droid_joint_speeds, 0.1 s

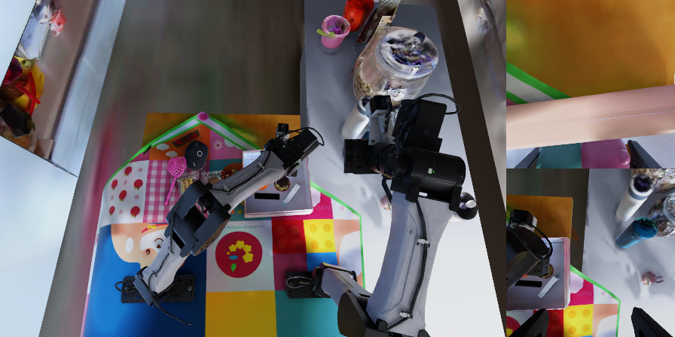R joints -14 77 99 -83 -6 -12, 281 -277 303, 49 0 -87, 0 -100 1, 71. L joints -49 130 107 -53 -15 -42, 356 -117 35, 34 1 -94, -10 -99 -4, 64. Camera 43 -26 889, 33 -2 -94, -2 -100 1

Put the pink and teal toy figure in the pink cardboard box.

[0.00, 0.00, 0.00, 0.00, 0.00, 0.00, 0.22, 0.01, 0.01, 0.03, -0.02, 0.00, 0.01, 0.75]
